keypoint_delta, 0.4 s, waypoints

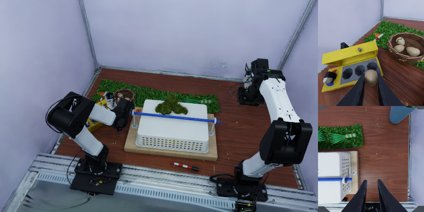R 384 657 684, 6 90 43, 99 0 -14, 26. L -244 814 763, -48 48 73, 87 13 48, 27. Camera 882, 1 71 71, 100 -1 0

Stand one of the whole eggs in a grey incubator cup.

R500500500496500501504500499 L502500506490478507502486508
